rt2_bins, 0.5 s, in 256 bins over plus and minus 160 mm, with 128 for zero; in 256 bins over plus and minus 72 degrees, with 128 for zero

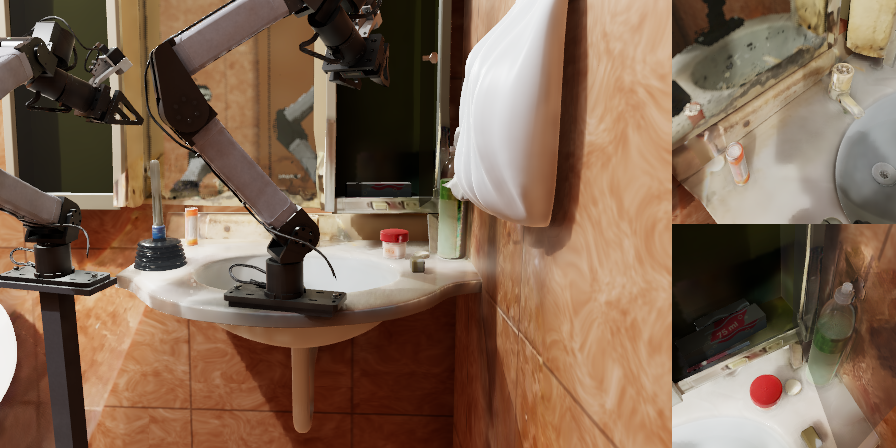R 192 -334 373, 83 -22 -51, -24 -97 3, 53. L 166 157 303, 77 -48 -43, -53 -85 -1, 59. Camera -885 -560 331, 95 26 -20, 26 -96 0

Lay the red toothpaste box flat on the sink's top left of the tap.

0 186 161 87 176 161 124 86 128 128 128 128 128 128 89
